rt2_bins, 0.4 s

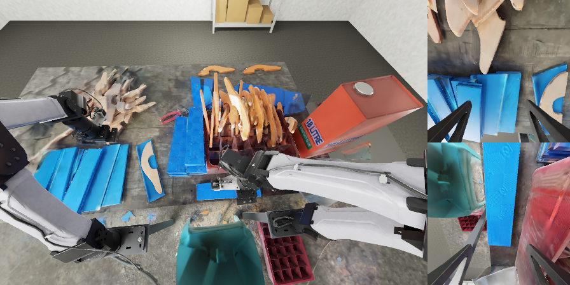R 140 -127 124, 0 0 -100, 100 2 0, 91. L 385 442 105, 7 9 -99, 2 -100 -9, 91. Camera 66 5 690, 43 -7 -90, -9 -100 4

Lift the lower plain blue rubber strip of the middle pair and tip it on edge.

0 128 128 128 128 128 128 1 139 141 127 127 133 124 0
